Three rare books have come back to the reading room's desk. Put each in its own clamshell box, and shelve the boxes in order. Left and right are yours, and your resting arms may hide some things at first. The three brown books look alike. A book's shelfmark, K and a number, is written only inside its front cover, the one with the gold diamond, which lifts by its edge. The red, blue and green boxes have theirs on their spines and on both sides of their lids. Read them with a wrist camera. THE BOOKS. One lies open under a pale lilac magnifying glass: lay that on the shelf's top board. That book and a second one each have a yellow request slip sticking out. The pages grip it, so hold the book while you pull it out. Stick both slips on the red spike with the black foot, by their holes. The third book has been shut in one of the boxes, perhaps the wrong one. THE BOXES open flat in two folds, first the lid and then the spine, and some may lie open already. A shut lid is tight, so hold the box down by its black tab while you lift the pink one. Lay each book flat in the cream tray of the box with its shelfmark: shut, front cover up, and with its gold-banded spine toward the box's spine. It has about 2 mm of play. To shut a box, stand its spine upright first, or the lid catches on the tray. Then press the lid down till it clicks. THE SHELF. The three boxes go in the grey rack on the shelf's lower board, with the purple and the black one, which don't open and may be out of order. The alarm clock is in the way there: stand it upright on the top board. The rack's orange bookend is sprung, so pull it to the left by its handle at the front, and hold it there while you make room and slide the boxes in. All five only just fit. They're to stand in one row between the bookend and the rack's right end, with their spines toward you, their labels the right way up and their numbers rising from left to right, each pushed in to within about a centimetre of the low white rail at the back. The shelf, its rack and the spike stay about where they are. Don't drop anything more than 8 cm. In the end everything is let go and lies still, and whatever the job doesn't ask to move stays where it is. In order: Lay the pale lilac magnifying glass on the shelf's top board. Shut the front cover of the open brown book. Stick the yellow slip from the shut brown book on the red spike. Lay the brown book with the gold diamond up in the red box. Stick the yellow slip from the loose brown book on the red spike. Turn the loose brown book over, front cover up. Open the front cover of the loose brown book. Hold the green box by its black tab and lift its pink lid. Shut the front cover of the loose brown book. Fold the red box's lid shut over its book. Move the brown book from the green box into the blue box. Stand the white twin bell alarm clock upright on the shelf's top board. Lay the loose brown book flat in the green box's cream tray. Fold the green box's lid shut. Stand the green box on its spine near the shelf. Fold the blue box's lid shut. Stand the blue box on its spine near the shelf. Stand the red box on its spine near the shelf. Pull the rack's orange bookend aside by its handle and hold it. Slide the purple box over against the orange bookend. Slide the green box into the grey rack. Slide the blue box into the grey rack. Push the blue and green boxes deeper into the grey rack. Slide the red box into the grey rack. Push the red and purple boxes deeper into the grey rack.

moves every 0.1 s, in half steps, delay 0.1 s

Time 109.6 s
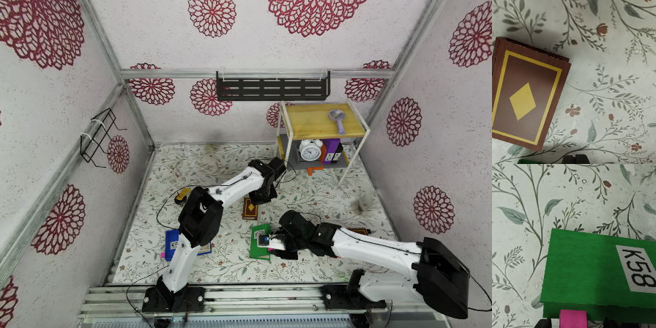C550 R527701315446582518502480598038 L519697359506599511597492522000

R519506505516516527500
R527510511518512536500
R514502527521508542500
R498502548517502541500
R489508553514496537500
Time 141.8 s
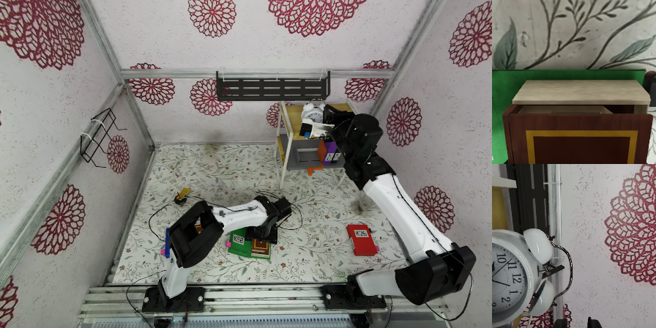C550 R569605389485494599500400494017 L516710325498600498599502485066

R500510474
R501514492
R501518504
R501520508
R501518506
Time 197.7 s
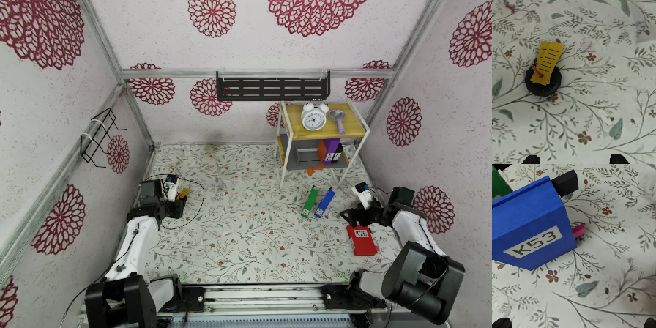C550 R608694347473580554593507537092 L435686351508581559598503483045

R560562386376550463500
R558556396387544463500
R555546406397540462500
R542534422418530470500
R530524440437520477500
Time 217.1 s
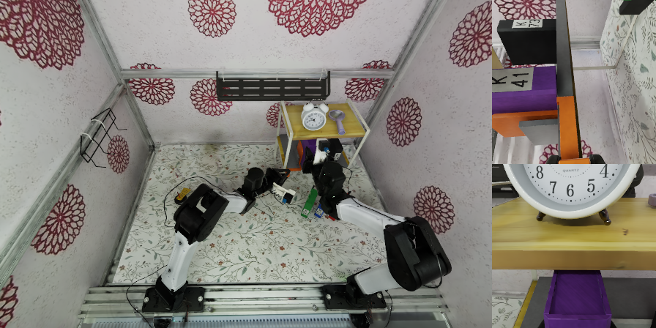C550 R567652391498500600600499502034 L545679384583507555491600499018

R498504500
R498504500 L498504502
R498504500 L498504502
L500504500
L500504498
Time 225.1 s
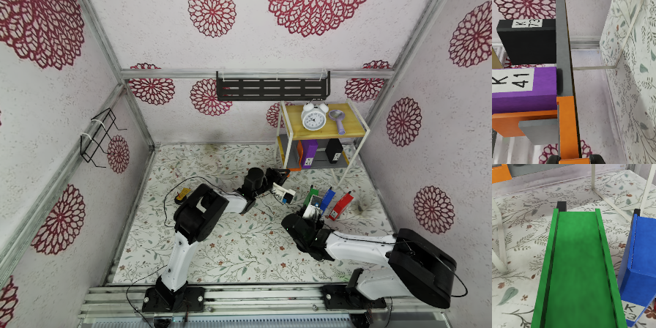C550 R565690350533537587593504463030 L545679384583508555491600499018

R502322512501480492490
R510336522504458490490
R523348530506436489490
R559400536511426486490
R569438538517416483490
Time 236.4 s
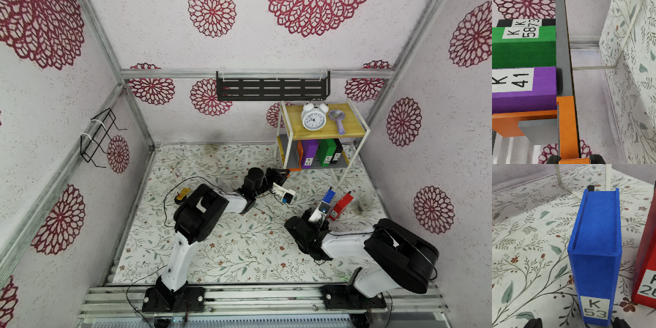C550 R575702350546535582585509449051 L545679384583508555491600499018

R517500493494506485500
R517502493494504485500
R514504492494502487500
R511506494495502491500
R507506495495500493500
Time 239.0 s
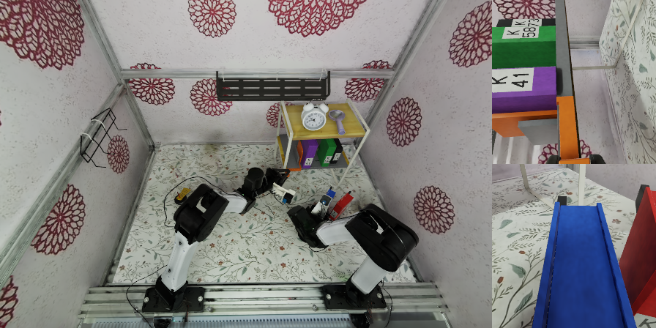C550 R584706357561533572577496437030 L545679384583508555491600499018

R496504501
R496504501
R487484494505494509490
R480464488512488512490
R475446478512482512490
R477436466511478508490
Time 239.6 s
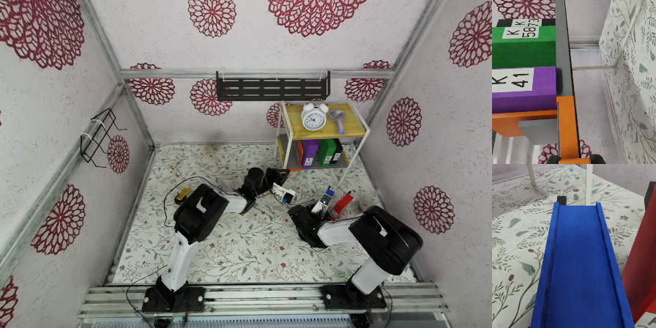C550 R582704357556536575580502440030 L545679384583508555491600499018

R482418452503462494490
R486410439493444483490
R484386463490426474490
R476370498491412470490
R482370525491416470490
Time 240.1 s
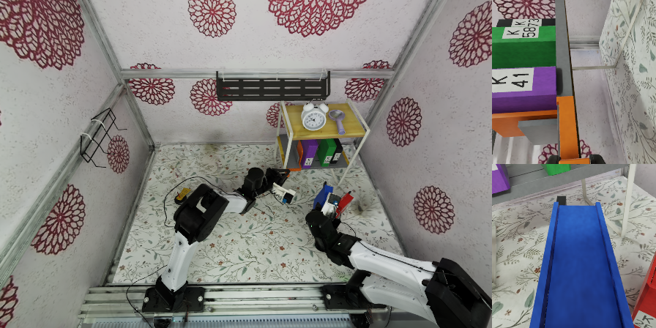C550 R577683350521536591596509474030 L545679384583508555491600499018

R480366537494418473490
R477378541501434480490
R477392543509450485490
R482426544508470489490
R488444547509486493490
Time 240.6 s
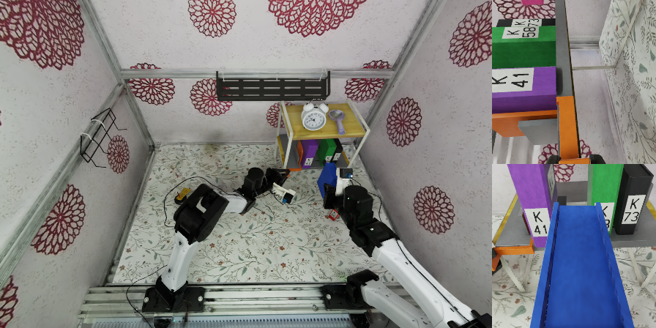C550 R578664359495540591600501505030 L545679384583508555491600499018

R494452534513494496490
R501450520517500497490
R504444511521500497490
R504442511521502497490
R504444511520502499490
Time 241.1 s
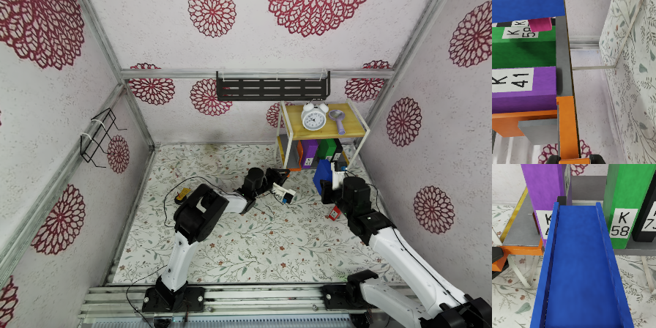C550 R577665362493544590600500508030 L545679384583508555491600499018

R507444509520502499490
R507450509520504499490
R505458507516504499490
R505470505512504500490
R504482503508502501490
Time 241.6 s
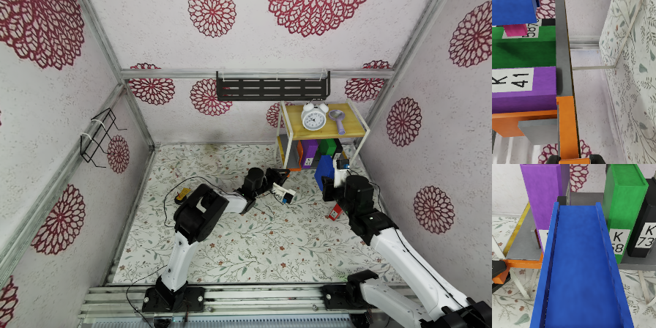C550 R578659363493537593600499508030 L545679384583508555491600499018

R502494500
hold
R500508500
R500510500
R500510498
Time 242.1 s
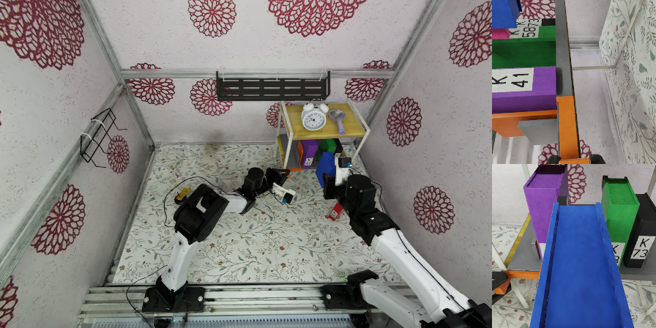C550 R578657363494534594600499507030 L545679384583508555491600499018

R500510498
R500510500
R500510500
R500510498
R500508498
R500508500
R500508500
R500508498
R498508500
R498506500
R498504500
hold
R504496501502502500490
R508488501506504501490
R507490505506504501490
R507490509506504501490
R505492517506504501490
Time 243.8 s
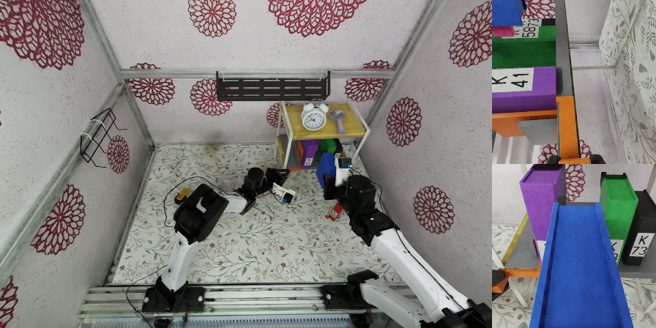C550 R578658364494534594600499507030 L545679384583508556491600499018

R504494523506504501490
R503494533
R500490536506504501490
R499484542506504501490
R499474544508502501490
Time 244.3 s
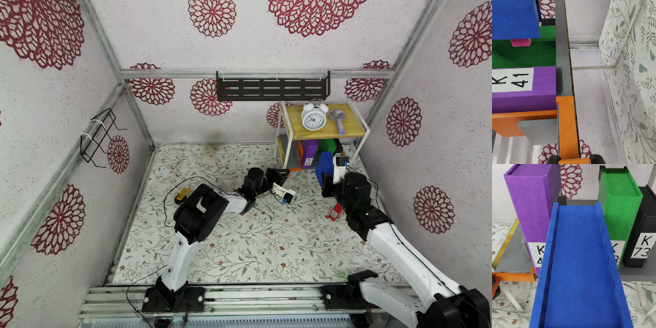C550 R578662368496537593600498506030 L545679384583508556491600499018

R498462548512504502490
R498454548516504503490
R496456550516502503490
R498458550514502502490
R498460550512504502490
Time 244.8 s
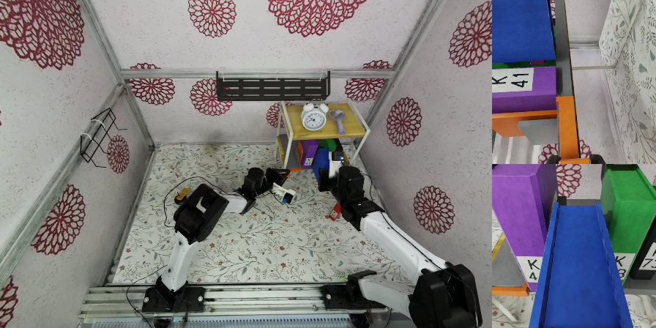C550 R578663375497538593600498504030 L545679384583508556491600499018

R496460550512502502490
R498466559514506500490
R497474568514506500490 L503500496
R501478567516508501490 L505498493500506500490
R503480563518510499490 L510498488500510500490
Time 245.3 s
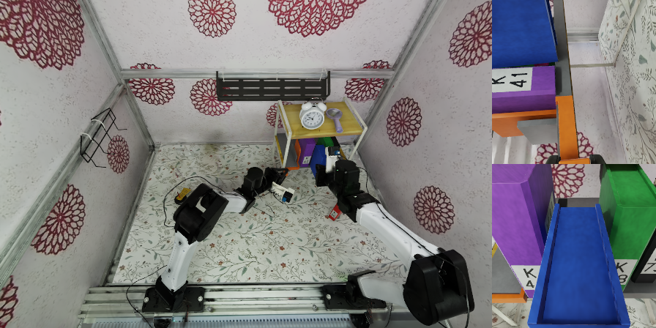C550 R576664380495540592600499506030 L544679386580509559491600498018

R509484554518512499490 L515498482500512500490
R514488549518512499490 L520498477500514498490
R517486543516514499490 L523498471500516498490
R520486538514514498490 L526498468500518498490
R521486534512514498490 L528498466502520498490
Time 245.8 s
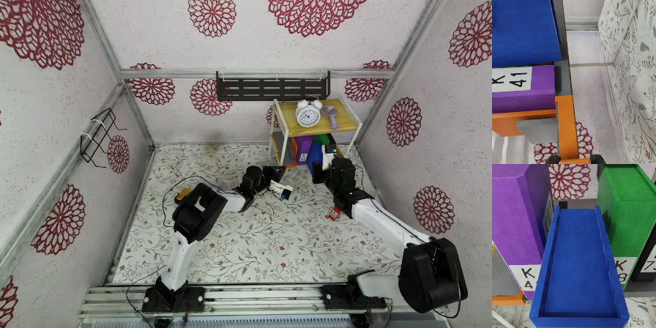C550 R574664384493537593600499507030 L541679389577509563491600497018

R523492532511514498490 L530498465502520498490
R523492532511514498490 L531498463502520498490
R523492532511514498490 L531498463502520498490
R523492532511514498490 L531498463502520498490
R523492532511514498490 L531498463502520498490
R523492532511514498490 L531500463502520498490
R523492532511514498490 L531498463502520498490
R517496521507510497490 L523500471500516498490
R511498508504506499490 L518500479500512500490
R507498497502504498490 L513502486500508500490
R502498486500500500490 L505502493500504500490
R504492476 L503502494500502500490
R506480466 L500502498500500500490
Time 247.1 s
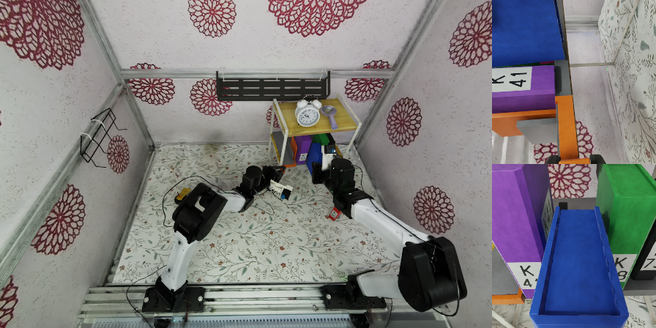C550 R574665383493537592600499507030 L541679389577509563491600497018

R504470462510498500490
R503464460516496501490
R501464468520494499490
R498456477524492500490
R494454501522494500490
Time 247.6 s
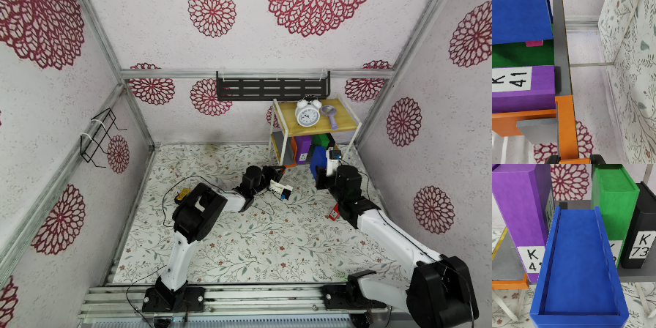C550 R576663377493533594600499508030 L541679389577509563491600497018

R493454517516494501490
R495462517512496500490
R495468515510498500490
R494466511510498500490
R496464510510498500490
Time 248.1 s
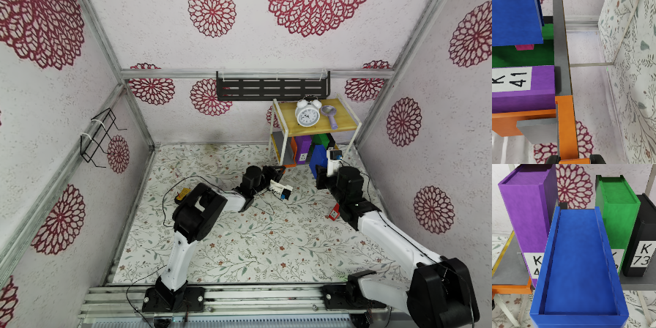C550 R575661377491529595599499510030 L541679389577509563491600497018

R496464510510498500490
R496466510510500500490
R496470510508500499490
R497478506506500501490
R498490502
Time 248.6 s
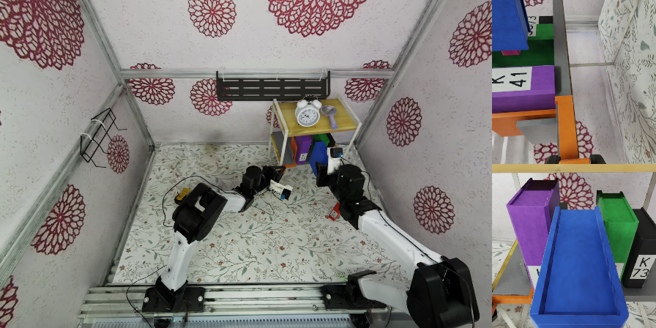C550 R575657378490525596599498511030 L541679389577509563491600497018

hold
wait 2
R502504502
R503506505
R502506511
R500504514
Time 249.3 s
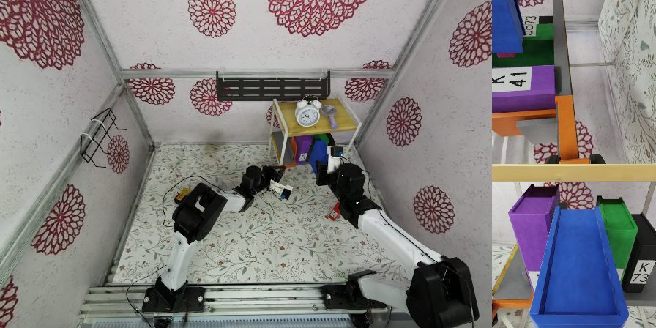C550 R575657379490526596599498511030 L541679389577509563491600497018

R499500518
R499496518
R499494518
R499494518
R501496518
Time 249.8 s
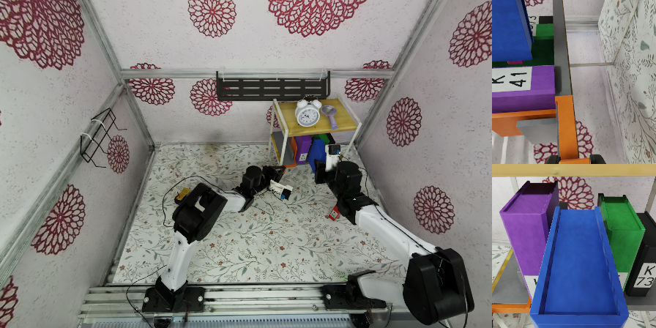C550 R574658382490526596599498511030 L541679389577509563491600497018

R501496518502502500490
R501498518
R499498518
R499498516
R499500516
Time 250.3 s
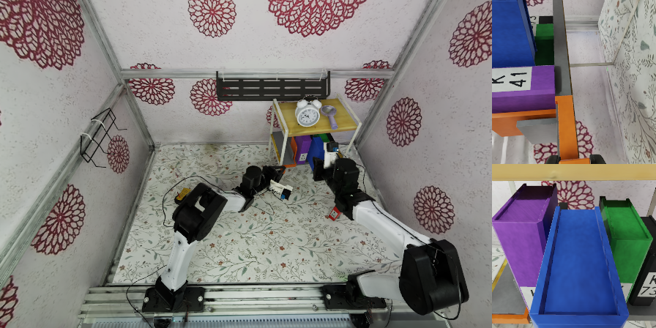C550 R574659385490526596599498511030 L541679389577509563491600497018

R499500518
R501500518
R501500518
R501500518
R501500516
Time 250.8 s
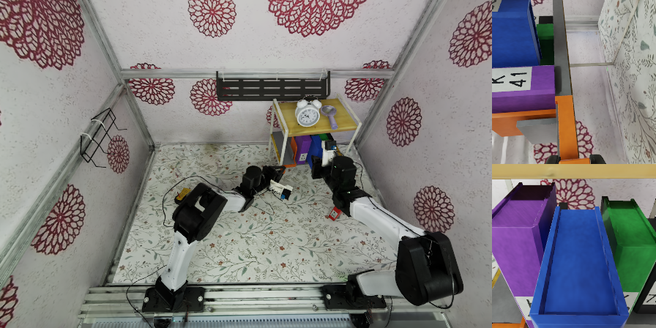C550 R573660389490526596599498511030 L541679389577509563491600497018

R501500518504502501490
R501502518
R501500518
R501500518
R501498518504504499490
